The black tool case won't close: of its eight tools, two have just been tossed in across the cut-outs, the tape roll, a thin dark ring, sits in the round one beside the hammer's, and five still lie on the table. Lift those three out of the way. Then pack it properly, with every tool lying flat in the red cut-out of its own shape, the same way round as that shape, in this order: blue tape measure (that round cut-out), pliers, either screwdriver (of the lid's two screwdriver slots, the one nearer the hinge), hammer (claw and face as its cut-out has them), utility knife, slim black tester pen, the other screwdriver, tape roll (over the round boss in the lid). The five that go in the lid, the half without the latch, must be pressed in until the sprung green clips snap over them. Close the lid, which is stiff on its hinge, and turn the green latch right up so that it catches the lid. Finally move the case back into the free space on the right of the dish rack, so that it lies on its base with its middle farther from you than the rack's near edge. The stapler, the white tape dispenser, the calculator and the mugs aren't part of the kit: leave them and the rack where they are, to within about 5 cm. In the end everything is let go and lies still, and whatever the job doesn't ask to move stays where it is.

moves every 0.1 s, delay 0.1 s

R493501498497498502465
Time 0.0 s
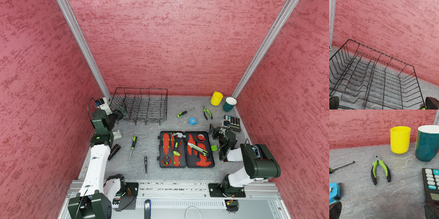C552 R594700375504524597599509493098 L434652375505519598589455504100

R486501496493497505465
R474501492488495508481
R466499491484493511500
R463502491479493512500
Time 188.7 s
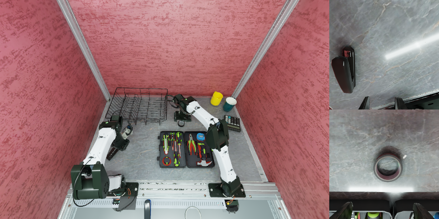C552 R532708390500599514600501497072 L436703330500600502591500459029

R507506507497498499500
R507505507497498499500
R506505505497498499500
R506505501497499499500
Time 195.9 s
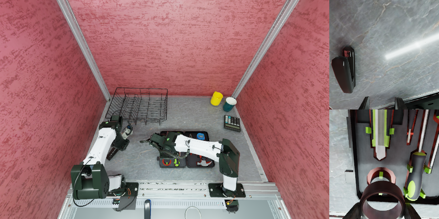C552 R505708324499600509600501501050 L436703330500600502591500459029

R492503496505503504490
R493501498505502504490
R494499501504502503490
R495499502504501503490
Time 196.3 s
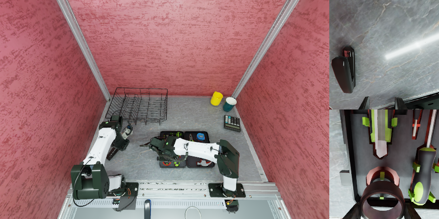C552 R504712322497599510600503500050 L436703330500600502591500459029

R496500502504501502490
R497502501504501501490
R497501501503501501490
R498499501503501501490
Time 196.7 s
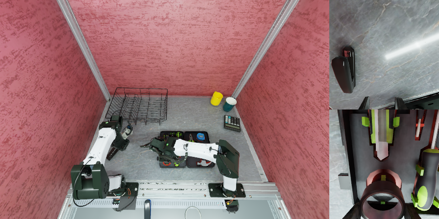C552 R504714322497599511600504499050 L436703330500600502591500459029

R498498501503500501490
R498497500
R498495500
R498494500
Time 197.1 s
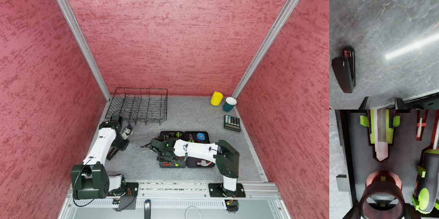C552 R504714322496599511600504499050 L436703330500600502591500459029

R499494500
R499494500
R499495501
R499495502
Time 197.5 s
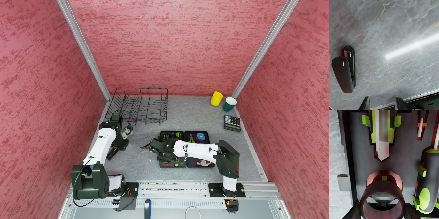C552 R504714322496599512600504500050 L436703330500600502591500459029

R498495502
R498495501
R498495501
R498495501
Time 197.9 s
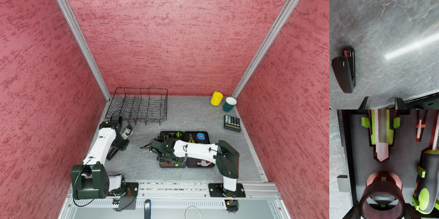C552 R504714322497599513600504499050 L436703330500600502591500459029

R498496500
R498497500
R499498500
hold
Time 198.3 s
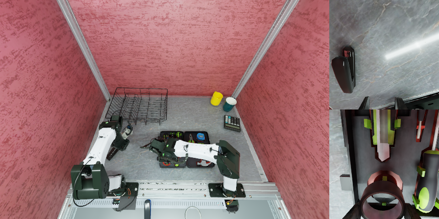C552 R504713322495599514600505499050 L436703330500600502591500459029

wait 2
R500503499500500499490
R501506499499500498490
R501508498
R502508499
R502508499
R502508499
R502508499
R502508499
R502508499
R502508499
R502508499
R503508498
R503507498
R503506499
R503504498
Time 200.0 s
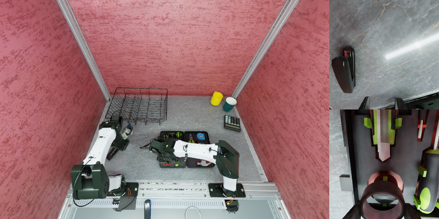C552 R503714322496599513600504499050 L436703330500600502591500459029

R502503499
R501502499
hold
hold
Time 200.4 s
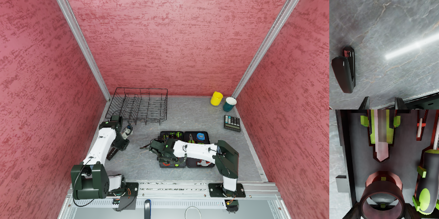C552 R504715322497599513600503499050 L436703330500600502591500459029

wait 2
R500506500499500498490
R500512500499500497490
R500512500
R499510500499500498490
R499509500
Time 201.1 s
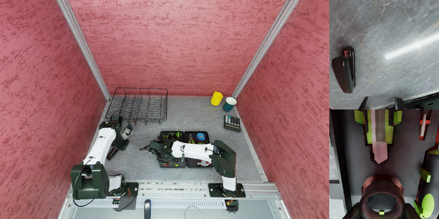C552 R504718322500599512600500499050 L436703330500600502591500459029

R500509500
R500509500499500498490
R500509500
R500508500
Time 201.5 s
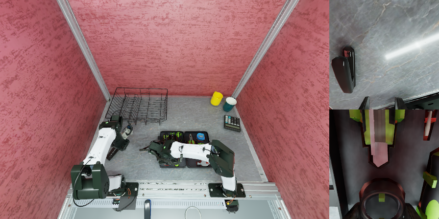C552 R504721322501599511600499499050 L436703330500600502591500459029

R499507500499500499490
R499508501
R499507501
R499507500
R500507500
R500507500
R500507500
R500507500
R500507500
R500507500
R500503500 L505500499501503498518
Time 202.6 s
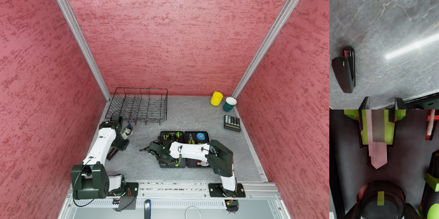C552 R504722322502599511600498499050 L436703330500600502591500459029

R500499500500500500490 L510501498502506495518
L518502497504511491509
L525503495505516487500
R499499501500500501520 L531504495507519484500
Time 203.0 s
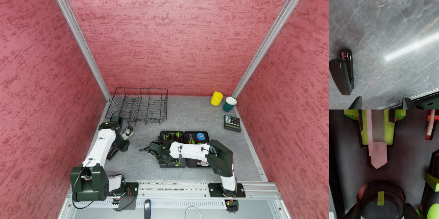C552 R504722322502599511600498499050 L439703329505600504589497454046

R499499501500500501520 L534503496507521483500
R498486501501500503518 L535503497508522483500
R499473500502500504500 L535503498509522482500
R504459501501499504500 L533503498509521483500
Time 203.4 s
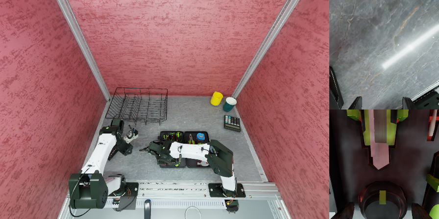C552 R504722322502599511600498499068 L447705326521598507577488437046

R507445502500497503500 L531502498509520484500
R506442504500497503500 L528500499508517486500
R520455504497490501517 L529500499508518485500
R537471501494483498517 L530500498509519484500
